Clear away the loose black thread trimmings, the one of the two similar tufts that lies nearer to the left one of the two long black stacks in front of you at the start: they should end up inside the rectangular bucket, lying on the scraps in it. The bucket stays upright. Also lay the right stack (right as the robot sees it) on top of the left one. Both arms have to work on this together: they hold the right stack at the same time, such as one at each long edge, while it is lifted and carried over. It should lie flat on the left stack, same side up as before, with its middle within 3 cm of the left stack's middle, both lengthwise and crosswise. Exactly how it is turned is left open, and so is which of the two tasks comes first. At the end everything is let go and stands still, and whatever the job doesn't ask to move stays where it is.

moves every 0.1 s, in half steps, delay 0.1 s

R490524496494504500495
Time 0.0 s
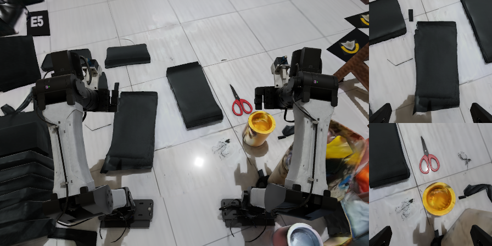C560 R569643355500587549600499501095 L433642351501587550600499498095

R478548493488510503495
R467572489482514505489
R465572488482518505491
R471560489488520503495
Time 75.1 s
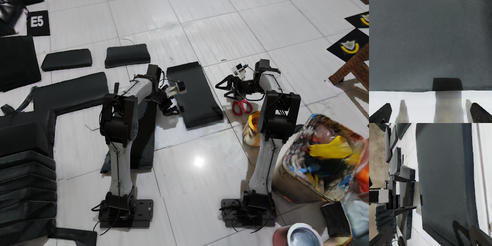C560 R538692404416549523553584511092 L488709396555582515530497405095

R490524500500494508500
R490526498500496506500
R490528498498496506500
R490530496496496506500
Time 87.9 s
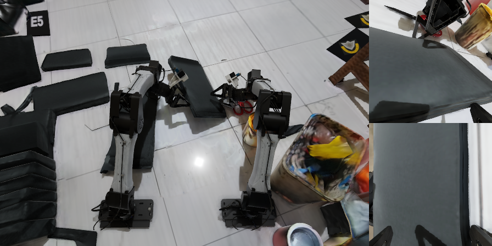C560 R534706405412543520547587516092 L502698396586550491518454413095

R506502502 L503454516484484499500
R506502502 L503450518484482499500
R506502502 L503452518490488498500
R506502502 L499458516496492498500
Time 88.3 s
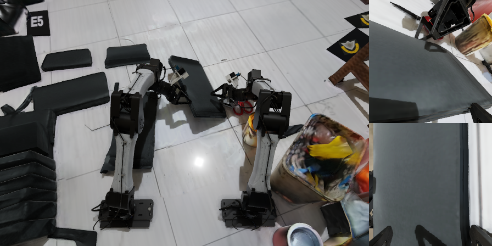C560 R534706405412544520547587516092 L503697396586550491524446419095

R506502502 L499462514502494496500
R504502502 L496466510504496496500
R504502502 L494468508504496496500
L494468508506498496500
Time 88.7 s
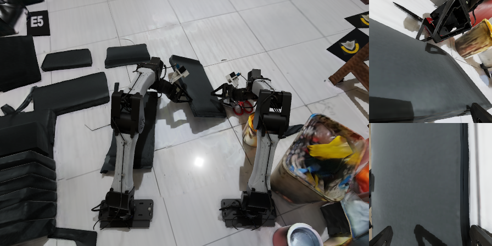C560 R534706405413545520548587515092 L503696397586551491526443422095

L494468508508498496500
L494468508508498496500
L496470508508498496500
L496470508508498496500
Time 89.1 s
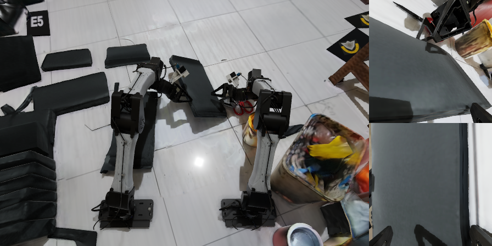C560 R535706405413545520548586515092 L503696397586551492527442423095

L498470506508500496500
L500472504506500496500
L500474502506500496500
L500482502
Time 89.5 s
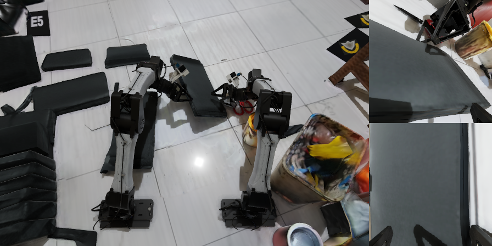C560 R535706405413545520548586515092 L503694398586551493527443422095

L500490500
hold
L502508498
L500508498
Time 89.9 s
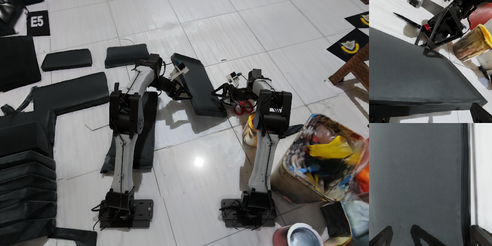C560 R535706406413545520548586515092 L503691398587549494526445421095

L500508498
L500510498
L500510498
L500508498
L500508498
L500508498
L500508498
L502508500492496500500
L504506504488490501500
L506504506482486499500
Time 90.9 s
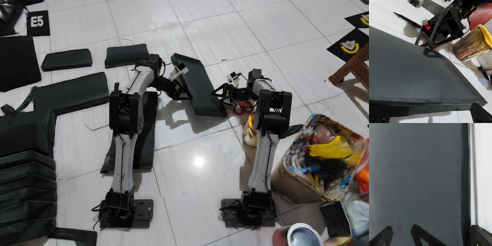C560 R535706406413545520548586515092 L503691398587549494526444422095

L506500508482482499500
L510488510484482499500
L512482509486482499500
L514476509486482499500
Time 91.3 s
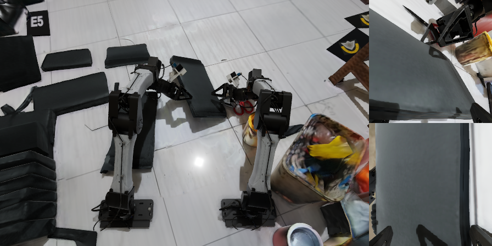C560 R535706406413545520548586515092 L502694399587549496532436430095

L516476509486482497500
L517476511490478496500
L517480513492474496500
L517480515496472496493
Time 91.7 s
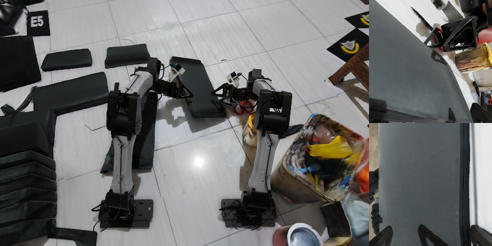C560 R535706406413545520548586515092 L503695399588547501539429442095

L517480521498470496493
L517480525500468498492
L517482527502466500500
L517482529502466500494
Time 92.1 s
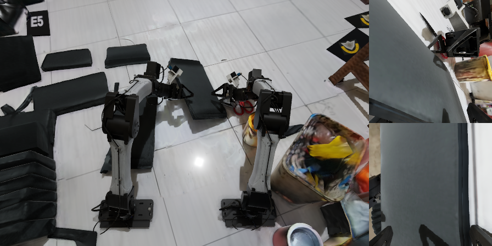C560 R535706406413545520548587515092 L503695399588546509544425451087

L515480531502466500500
L514480533500466496493
L511480532498466494495
L509482532496464492492
